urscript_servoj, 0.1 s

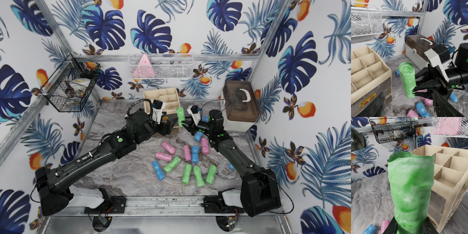R joints 14 76 51 11 -47 -4, 350 -93 271, 46 87 -17, 87 -49 -12, 26. L joints -51 79 75 -9 -8 -11, 304 -33 362, 71 -66 -24, -64 -75 15, 68. Camera -116 -58 886, 62 0 -78, 0 -100 0
servoj([0.2439, 1.3311, 0.8947, 0.1872, -0.8189, -0.0779]) # right
rq_move(184) # right
servoj([-0.8968, 1.3736, 1.3128, -0.1645, -0.1442, -0.1936]) # left
rq_move(71) # left

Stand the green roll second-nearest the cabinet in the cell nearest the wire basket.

servoj([0.2368, 1.3253, 0.9081, 0.2718, -0.8510, -0.1037]) # right
rq_move(255) # right
servoj([-0.9009, 1.3802, 1.3300, -0.1708, -0.1406, -0.1971]) # left
rq_move(72) # left
